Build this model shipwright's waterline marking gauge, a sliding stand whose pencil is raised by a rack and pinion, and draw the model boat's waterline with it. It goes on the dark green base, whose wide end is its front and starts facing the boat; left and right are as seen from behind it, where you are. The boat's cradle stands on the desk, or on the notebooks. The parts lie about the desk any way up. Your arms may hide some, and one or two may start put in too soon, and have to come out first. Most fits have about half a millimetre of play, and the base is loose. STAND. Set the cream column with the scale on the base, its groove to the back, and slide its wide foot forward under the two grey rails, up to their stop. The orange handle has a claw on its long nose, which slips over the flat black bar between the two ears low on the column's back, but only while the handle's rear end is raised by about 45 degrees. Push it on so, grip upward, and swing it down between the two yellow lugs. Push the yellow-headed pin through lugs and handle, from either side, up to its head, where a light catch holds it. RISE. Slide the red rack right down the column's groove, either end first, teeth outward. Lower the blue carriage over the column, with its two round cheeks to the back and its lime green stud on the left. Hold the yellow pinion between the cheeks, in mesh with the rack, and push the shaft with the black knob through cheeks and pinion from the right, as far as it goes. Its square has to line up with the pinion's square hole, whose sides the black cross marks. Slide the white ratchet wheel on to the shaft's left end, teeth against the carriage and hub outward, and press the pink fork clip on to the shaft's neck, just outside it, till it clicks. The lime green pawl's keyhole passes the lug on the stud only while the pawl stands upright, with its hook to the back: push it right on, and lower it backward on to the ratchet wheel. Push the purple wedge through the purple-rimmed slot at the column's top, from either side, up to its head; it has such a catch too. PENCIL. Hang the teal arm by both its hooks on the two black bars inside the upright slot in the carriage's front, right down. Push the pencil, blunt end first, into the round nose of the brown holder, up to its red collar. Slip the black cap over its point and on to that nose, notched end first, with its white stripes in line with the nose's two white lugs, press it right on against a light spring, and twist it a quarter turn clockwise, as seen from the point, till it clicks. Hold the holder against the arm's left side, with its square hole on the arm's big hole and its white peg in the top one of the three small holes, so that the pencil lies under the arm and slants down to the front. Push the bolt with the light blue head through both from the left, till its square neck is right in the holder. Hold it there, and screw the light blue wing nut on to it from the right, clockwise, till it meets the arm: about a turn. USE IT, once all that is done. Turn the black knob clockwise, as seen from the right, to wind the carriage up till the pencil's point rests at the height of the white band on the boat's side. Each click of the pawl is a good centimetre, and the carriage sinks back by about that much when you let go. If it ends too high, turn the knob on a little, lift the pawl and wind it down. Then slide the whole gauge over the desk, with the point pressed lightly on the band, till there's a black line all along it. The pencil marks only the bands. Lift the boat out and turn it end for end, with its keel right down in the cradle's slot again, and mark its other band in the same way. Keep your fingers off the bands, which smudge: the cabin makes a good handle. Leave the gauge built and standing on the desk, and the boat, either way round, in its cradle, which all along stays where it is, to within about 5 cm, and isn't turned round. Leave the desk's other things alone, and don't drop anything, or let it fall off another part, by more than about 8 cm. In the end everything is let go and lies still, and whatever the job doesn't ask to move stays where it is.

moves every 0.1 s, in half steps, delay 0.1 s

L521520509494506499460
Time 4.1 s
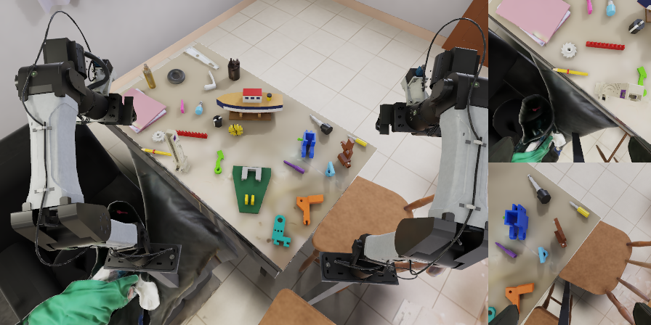C558 R591644360502589546600500495093 L415643367503588547600499496092

L542540518490512501460
L548548521488512500478
L548550519488510502495
L550550517488508502500
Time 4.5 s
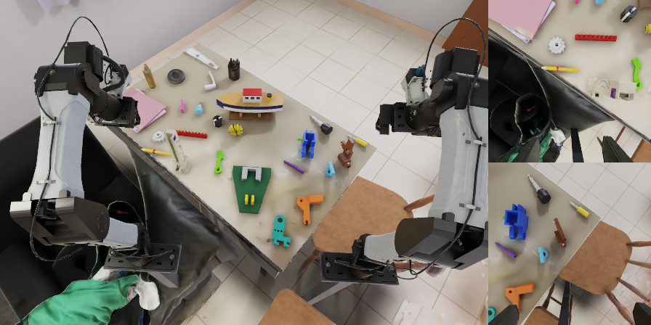C558 R591644360502589546600500495093 L423650369507592540599498486049

L548546515488508502500
L549550511488506502500
L552552507489508505500
L548548505489506505500
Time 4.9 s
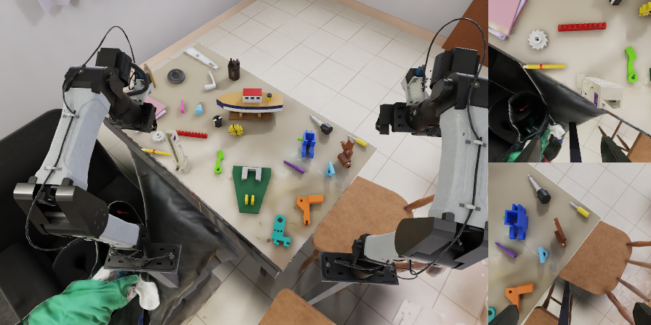C558 R591644360502589546600500495093 L432659371509594532598498478049

L540546504491504505500
L532540504493502505500
L528536502495502503500
L524530503497502504500
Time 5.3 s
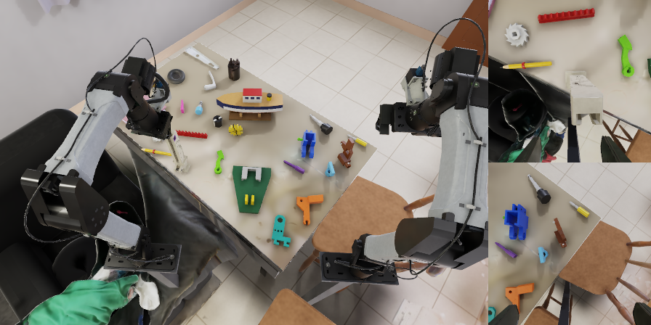C558 R591644360502589546600500495093 L439666370508596526596499473049

L514518504
L507516507
L505518509
L505520507
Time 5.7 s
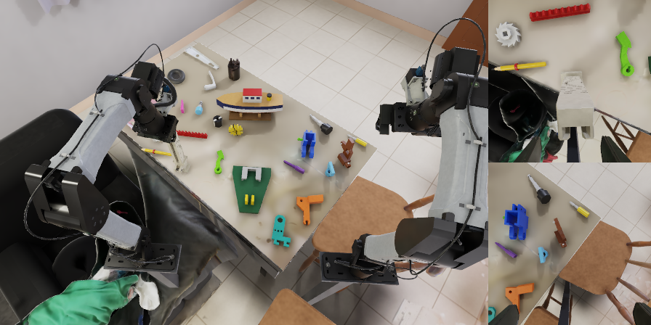C558 R591644360502589546600500495093 L440670371507596525596500472049

L505520505
L505518507
L507518507500498500500
L505514507
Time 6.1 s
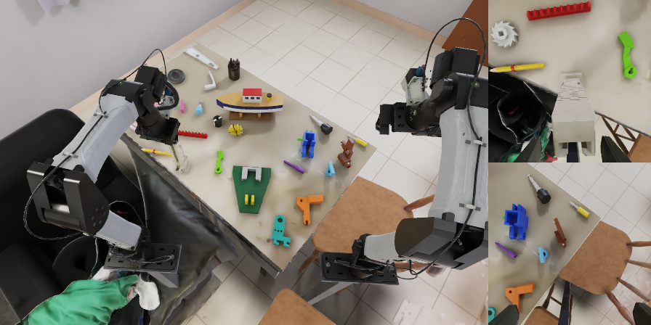C558 R591644360502589546600500495093 L441673371507597525596500472049

L505510505
L503504505
L503502505
L503502505
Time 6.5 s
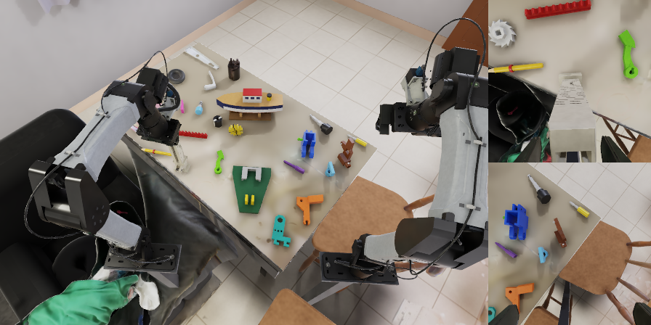C558 R591644360502589546600500495093 L441674371507597524596500472049

L503502505
L501502504
hold
hold
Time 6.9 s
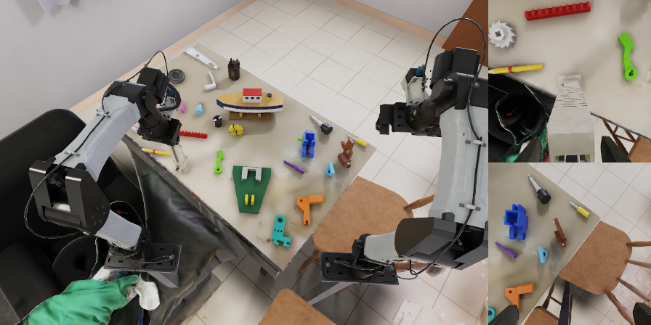C558 R591644360502589546600500495093 L441674372507597525596500472049

hold
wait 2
L503516506500496502500
L505528511500494502500
L503530506498494502500
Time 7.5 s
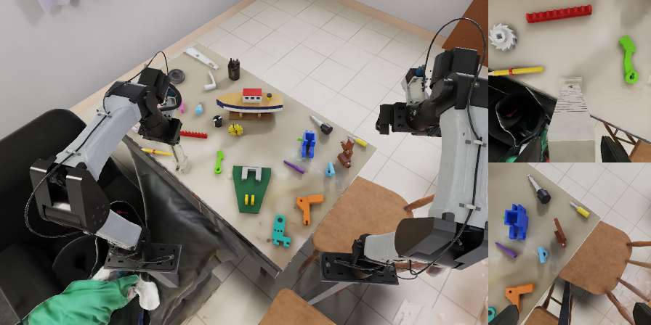C558 R591644360502589546600500495093 L442676373507596526596501473049

L499528504
L501522504
L501522504
L500516502
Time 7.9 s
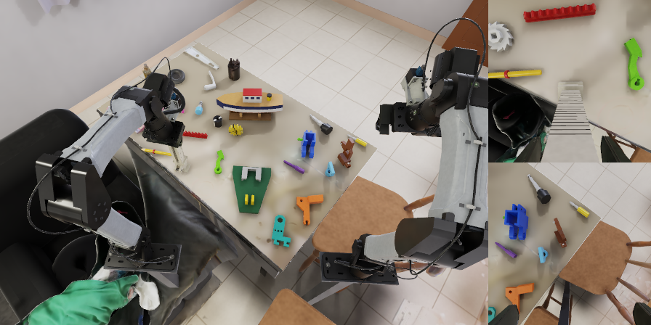C558 R591644360502589546600500495093 L442680374506596526597501475049

L500514502
L500514502
L500518502
L500518502
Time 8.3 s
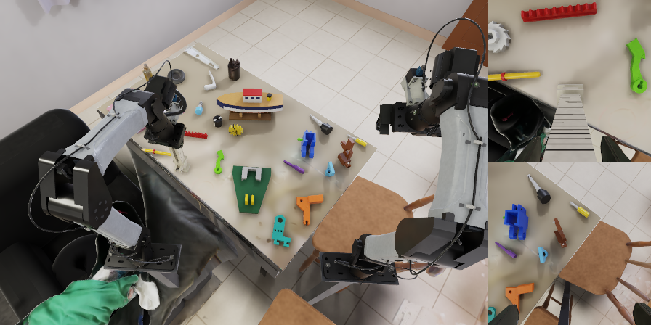C558 R591644360502589546600500495093 L442683375506596526597501475049

L500514502
L498508500
hold
hold
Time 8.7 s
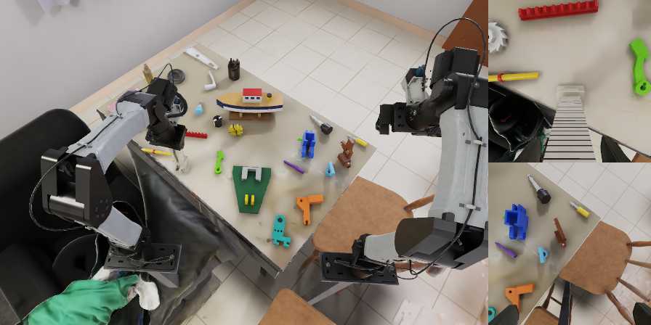C558 R591644360502589546600500495093 L443684375506597525597501475049

hold
L498500500500498500460
L498500500500498500460
L500502500500498500473
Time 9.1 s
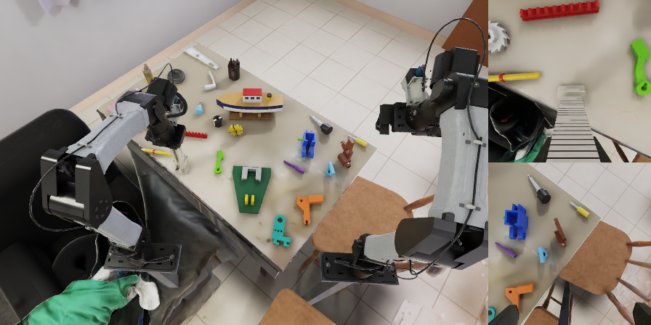C558 R591644360502589546600500495093 L442684375505596526597502476028

L502502498498500498473
L502502498498500498473
hold
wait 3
R478516513494494497460
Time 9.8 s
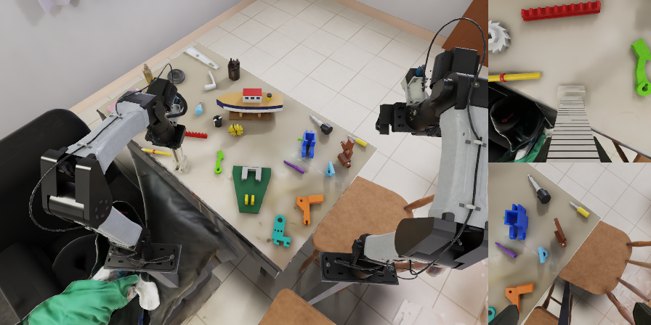C558 R591644360502589546600500495093 L442684375505596526597502476028

R458534526488488496460
R444550537482484496460
R441560534481486493460
R439560530481488491460
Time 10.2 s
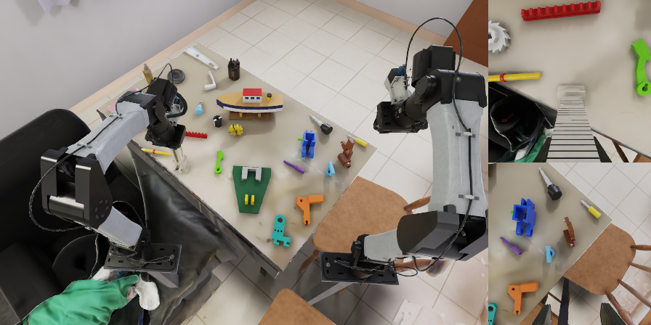C558 R583649365499592540600498506022 L442684375505596526597502476028

R438556526481490491478
R438556522483490490500
R437558518486490488500
R436556513486490486500
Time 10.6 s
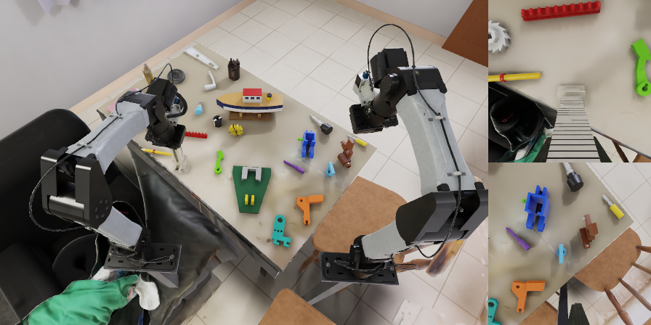C558 R571658369500595531599494516000 L442684375505596526597502476028

R434554507486488484500
R435556505488488484500
R435556503488488482500
R436556497490488483500
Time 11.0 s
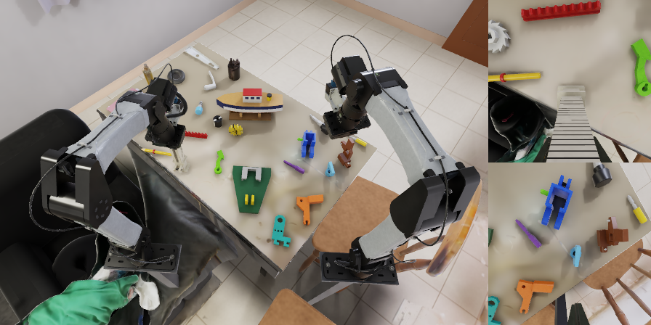C558 R558665370505597525596489527000 L442684375505596526597502476028

R434556493493488481500
R435554489493488481500
R435554485495488479500
R438556483497488479500
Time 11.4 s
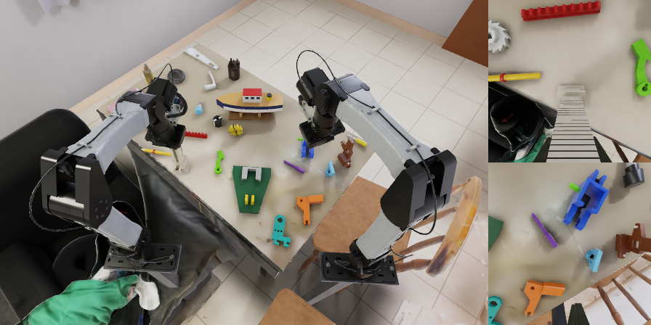C558 R546673368510597522591482538000 L442684375505596526597502476028

R438554479497488479500
R441554476499488478500 L504482499
R441554472501486478500 L506464499
R442554470501486478500 L510446501500498500490
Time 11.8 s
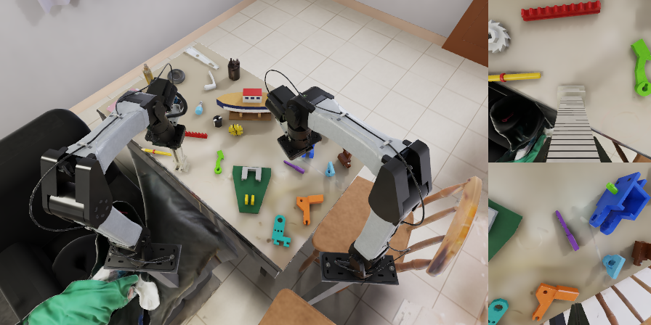C558 R534681363517596522584474547000 L442684374505597523597500476028

R446552466503486478500 L527438508506498501490
R446552464505484478500 L544432520514496502490
R449550461507484479500 L553428526518494500490
R451550457509484479500 L560438520516490502490
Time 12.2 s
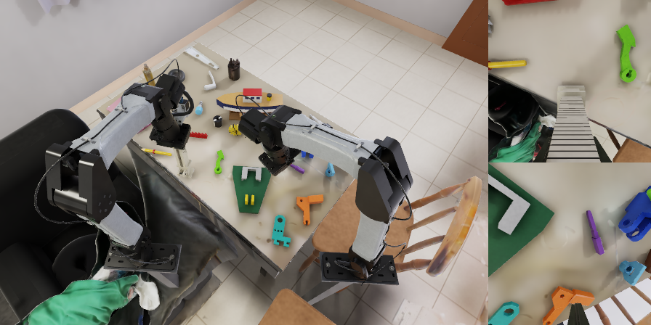C558 R523688357524594525575466557000 L449681371506599516597498475028

R454550453509484479500 L569446516516486502490
R456550454511482477500 L575452512516484504490
R474536472508490483500 L546454516518486504490
R478536469510490485500 L542454516520484505490
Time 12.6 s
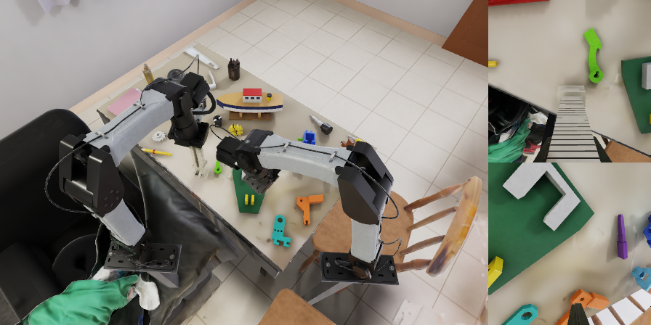C558 R514695348529591531564458564000 L463679369506599513597497477028

R475536462512486486500 L549454509522484505490
R466544451515482482500 L568454505522486503490
R475538462510486485500 L549456509520488503490
R484538470512490488500 L545456508520486503490
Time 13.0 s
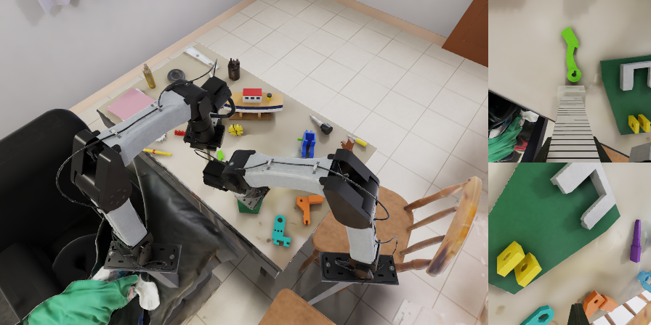C558 R508700341531587538554451568000 L473679366504599513598498481028

R486536472514490490500 L552454503522484503490
R485542466514488488500 L567454495524486501490
R490536472510490489500 L548454503522488499490
R498534486507494491500 L544456500522486499490
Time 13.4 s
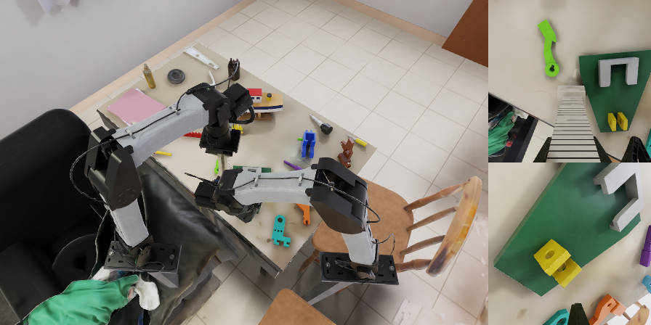C558 R505705335531584544548446570000 L484679361502599514599500484028

R503532496507498493500 L551456495524486499490
R505538495507498493500 L566456487524486499490
R505532495505498493500 L547456496523488497490
R507528495505498495500 L542462500523486495490
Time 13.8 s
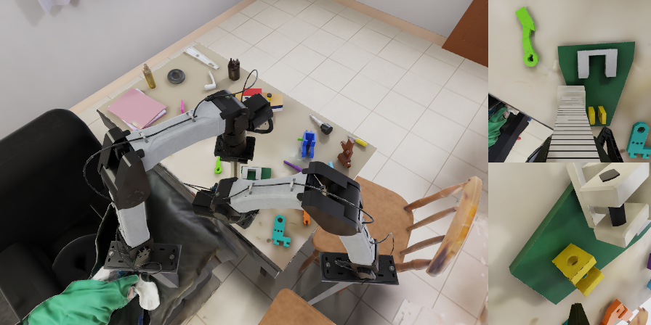C558 R504709335531583545547445569000 L493679355500599515599502487028

R506524499505500497500 L540464500525488495490
R508524499505500495500 L545466498525490495490
R508520499503500494500 L534462505523492495490
R508520499503500494500 L522472515521492493490
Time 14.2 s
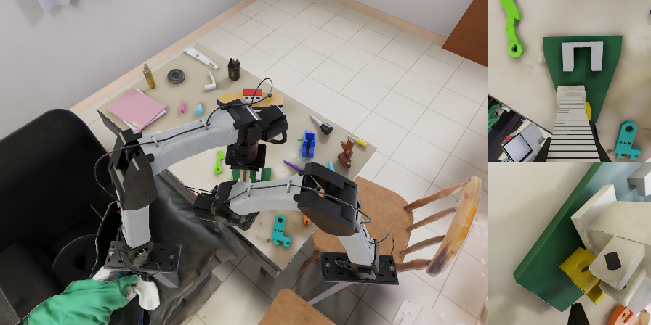C558 R504711335531583546547445569000 L498680352498598518600503491028

R506520499503500494500 L520480517519496493490
R506520499503500494500 L518488517519498493490
R506520499503500494500 L508494515516498498490
R507522495 L500490514516498500490
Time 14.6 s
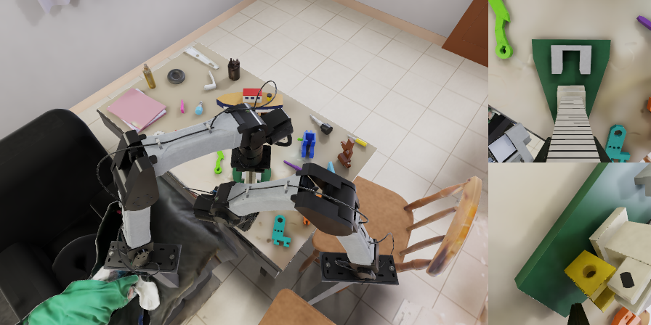C558 R504713335531583546547445569000 L501681352502598520600500493028

R507524493501500496500 L498490514514498500490
R507524491 L498490514514498500490
R508524489497500495500 L498490514514498502490
R506526487494502497500 L498488514514498502490
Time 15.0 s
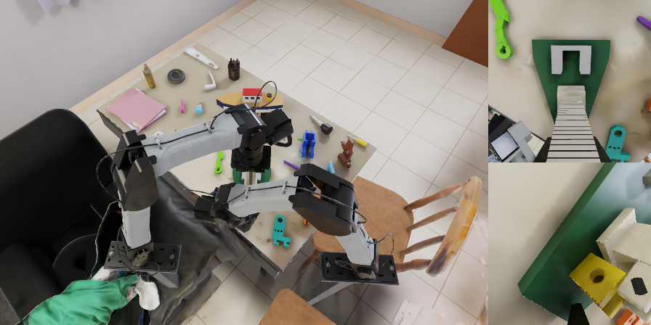C558 R504714335531583546547445569000 L501681352502598520600500493028

R506528487494502497500 L498488516514498500490
R506528487494502497500 L498490516514498500490
R506528485494502497500 L498490516514498502490
R506528487494502497500 L498490516512498502490
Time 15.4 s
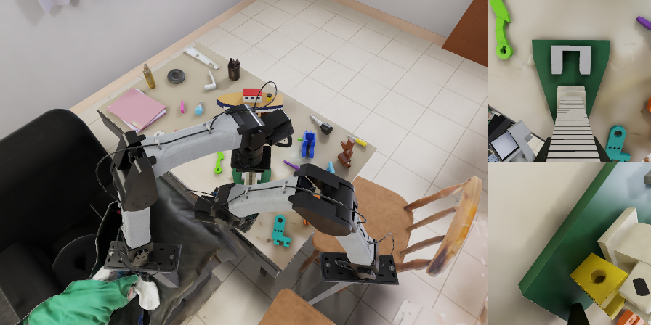C558 R504714335531583546547445569000 L501681352502598521600500493028

R506528487494502497500 L498490516512498502490
R506528485492502497500 L498490516512498502490
R506528485494502497500 L496490514510498501490
R508526487494502497500 L494492511508500501490
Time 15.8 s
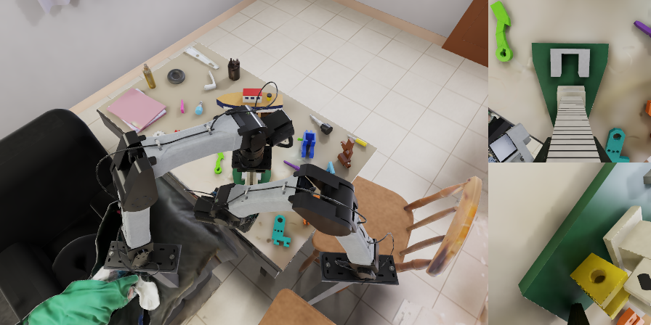C558 R504714335531583546547444569000 L502681352502597524600500494028

R508526487494502497500 L495492507
R508526487492502497500 L495492505
R508526487492502497500 L496492501
R508526487492502497500 L498492498
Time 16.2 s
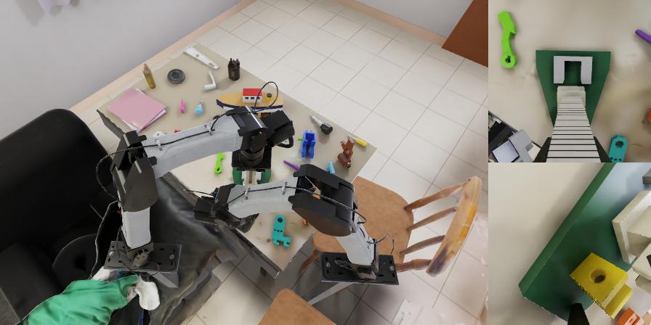C558 R504714335531583547547444568000 L501681354500596528600502494028

R508526487492502497500 L501492494
R508526487492502497500 L503494494
R508526487492502497500 L503494494
R508526489492502497500 L503494494
R508526487492502497500 L503494494
R508526487492502497500 L501494494
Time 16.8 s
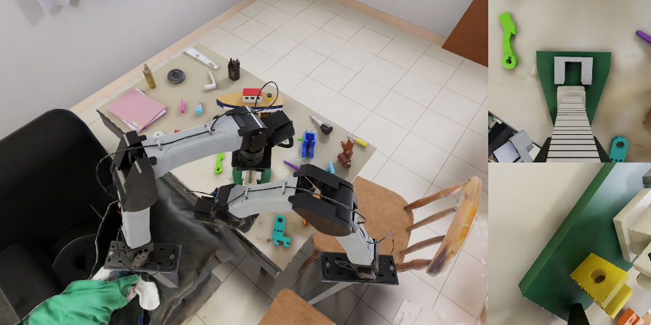C558 R504714335531583547547444568000 L501681354500596527600502494028

R508526487492502497500 L501492496
R508526489492502497500 L500492498
R508526487492502497500 L500494500
R508526487492502497500 L502494500
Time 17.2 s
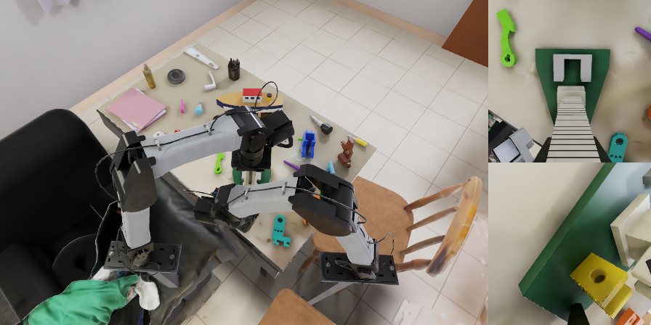C558 R504714335531583547547444568000 L501680353501597526600501493028

R508526487492502497500
R508526487492502497500
R508526487492502497500
R508526487492502497500 L501502506
R508526487492502497500 L500504512
R508526487492502497500 L500508514
R508526487492502497500 L500508514
R508526489492502497500 L500508512
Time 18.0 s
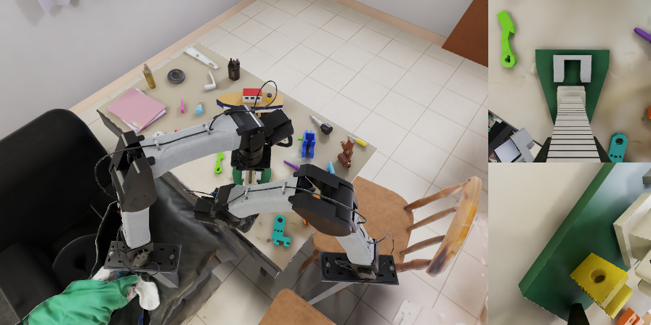C558 R504714335531583547547444568000 L501680354501596526600500493028

R508526487492502497500 L501508508
R508526487492502497500 L501508506
R508526489492502497500 L503508506
R508526487492502497500 L503508506
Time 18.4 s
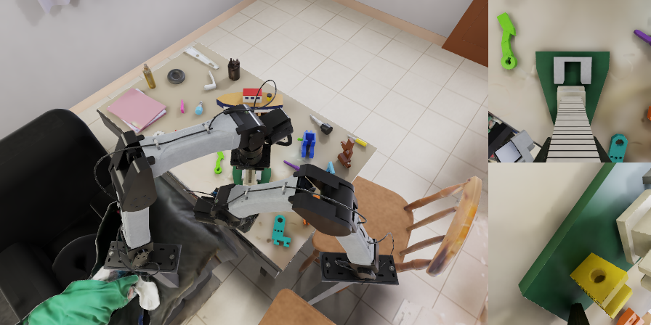C558 R504714335531583547547444568000 L501680354502596527600500493028

R508526487492502497500 L501508504
R508526489492502497500 L500510502
R508526487492502497500 L500510502
R508526487492502497500 L498510500
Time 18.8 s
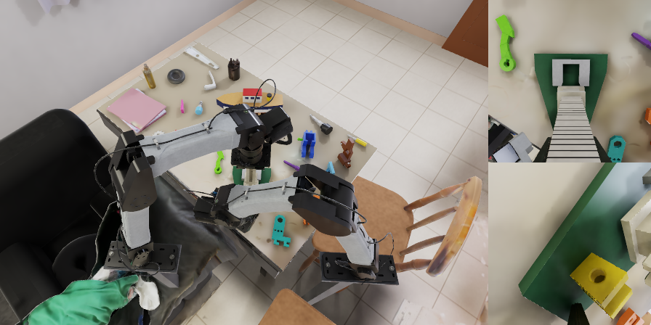C558 R504714335531583547547444568000 L502680355503596527600499493028

R508526487492502497500 L498510500
R508526487492502497500 L498510498
R508526487492502497500 L498510498
R508526487492502497500 L498508500
R508526487492502497500 L500506500
R508526487492502497500 L500506500
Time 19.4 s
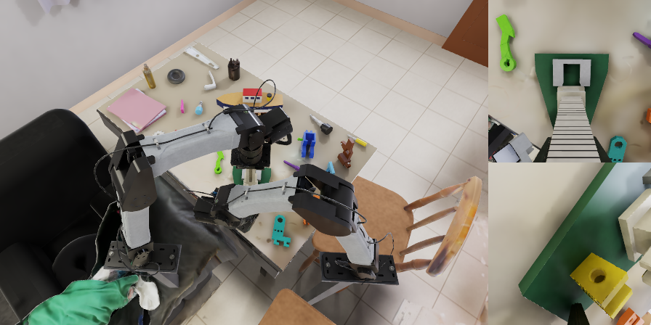C558 R504714335531583547547444568000 L501681355502596527600500493028

R508526487492502497500 L500504500
R508526487492502497500
R508526487492502497500
R508526487492502497500
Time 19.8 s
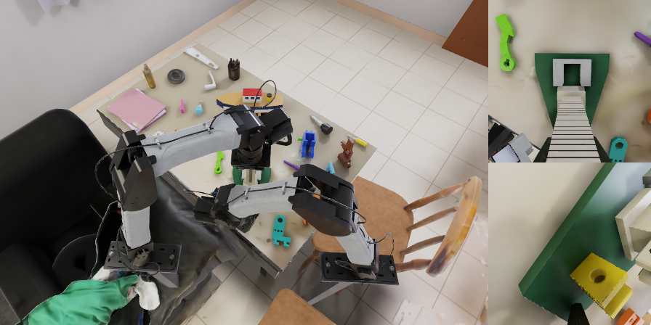C558 R504714335531583547547444568000 L501681355502596526600500493028

R508526487492502497500
R508526487492502497500 L502500498502502500490
R508526487492502497500 L505502497
R508526487492502497500 L502502498
R508526487492502497500
R508526487492502497500
R508526487492502497500
R508526487492502497500
R508526489492502497500
R508526487492502497500
R508526487492502497500
R508526487492502497500
R508526487492502497500
R508526487492502497500
R508526487492502497500
R508526487492502497500
R508526487492502497500 L500498502
R508526487492502497500 L499498506
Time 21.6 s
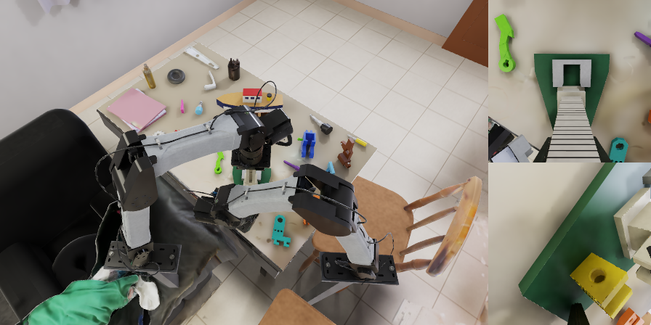C558 R504714335531583547547444568000 L501682355501596527600501493028

R508526487492502497500 L499498508
R508526487492502497500 L501498508
R508526487492502497500 L502498512
R508526487492502497500 L502498514
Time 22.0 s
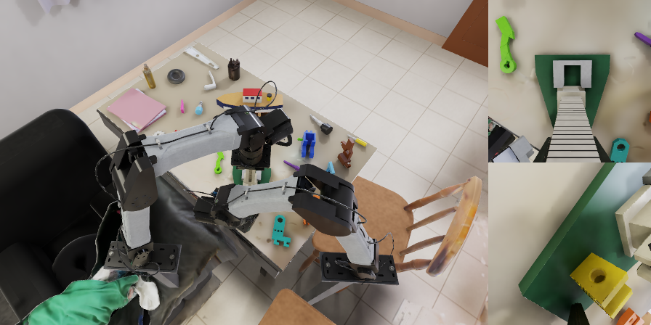C558 R504714335531583547547444568000 L501681355501596527600501492028

R508526487492502497500 L504498515
R508526487492502497500 L504498513
R508526487492502497500 L504498513
R508526487492502497500 L504498513
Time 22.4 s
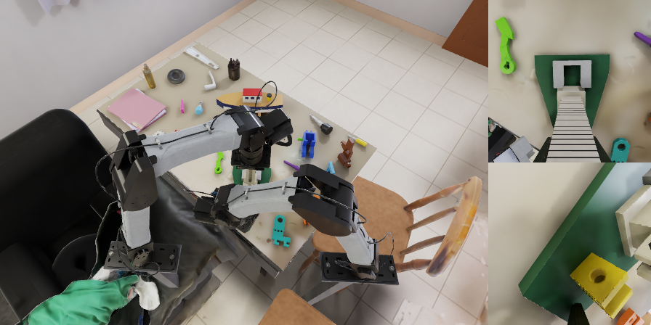C558 R504714335531583547547444568000 L501681355501596527600501491028

R508526487492502497500 L504498513
R508526487492502497500 L504498513
R508526487492502497500 L503498510
R508526489492502497500 L501498506
R508526487492502497500 L501498504
